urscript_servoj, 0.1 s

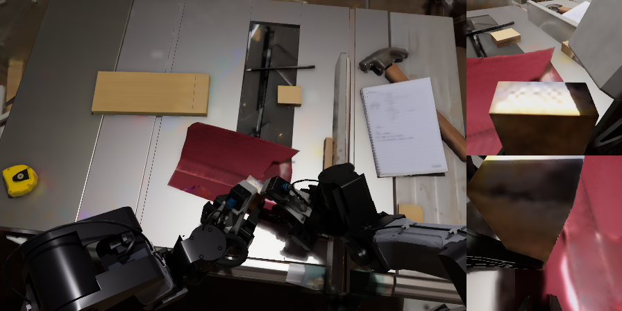R joints 30 92 22 22 -24 -25, 245 -91 15, 32 66 -68, 90 -44 0, 13. L joints -62 121 31 72 -22 -8, 262 -42 42, 75 -60 -29, -62 -79 2, 41. Camera -1 -2 849, 40 -1 -92, -1 -100 0
servoj([0.5203, 1.6089, 0.3867, 0.3794, -0.4260, -0.4324]) # right
rq_move(218) # right
servoj([-1.0745, 2.1033, 0.5367, 1.2545, -0.3862, -0.1406]) # left
rq_move(142) # left

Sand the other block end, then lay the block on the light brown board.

servoj([0.5171, 1.6298, 0.3546, 0.3452, -0.3929, -0.4380]) # right
rq_move(221) # right
servoj([-0.9835, 2.1189, 0.4639, 1.2732, -0.3636, -0.0942]) # left
rq_move(171) # left
